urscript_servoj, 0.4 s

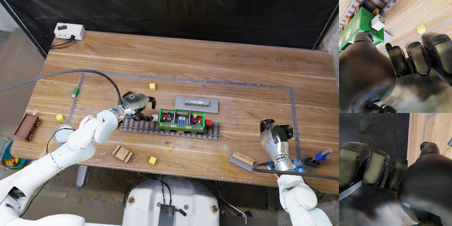R joints -122 -63 30 -134 -103 -19 6, 457 -364 203, 69 -33 -64, -68 -61 -41, 39, tips 33 -133 245, 35 -183 246, 32 -137 144, 51 -142 133, 63 -144 118. L joints 47 66 33 -129 19 21 -20, 506 116 143, 6 -38 -93, 100 -1 6, 34, tips -43 143 235, -43 187 235, -17 148 143, 1 156 132, 19 161 122. Camera 32 1 1135, 43 4 -90, 9 -100 0
servoj([-2.1346, -1.1046, 0.5271, -2.3316, -1.8006, -0.3343, 0.1119]) # right
rq_move(148) # right
set_thumb([0.033, -0.133, 0.245]) # right
set_index([0.035, -0.183, 0.246]) # right
set_middle([0.032, -0.137, 0.144]) # right
set_ring([0.051, -0.142, 0.133]) # right
set_little([0.063, -0.144, 0.118]) # right
servoj([0.8224, 1.1459, 0.5677, -2.2577, 0.3355, 0.3719, -0.3428]) # left
rq_move(162) # left
set_thumb([-0.043, 0.143, 0.235]) # left
set_index([-0.043, 0.187, 0.235]) # left
set_middle([-0.017, 0.148, 0.143]) # left
set_ring([0.001, 0.156, 0.132]) # left
set_little([0.019, 0.161, 0.122]) # left

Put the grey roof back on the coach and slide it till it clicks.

servoj([-1.2467, -1.1811, -0.1868, -2.4391, -1.5514, -0.3257, 0.6135]) # right
rq_move(140) # right
set_thumb([0.034, -0.134, 0.245]) # right
servoj([0.8242, 1.1455, 0.5659, -2.2552, 0.3361, 0.3705, -0.3460]) # left
rq_move(153) # left
set_thumb([-0.043, 0.144, 0.235]) # left
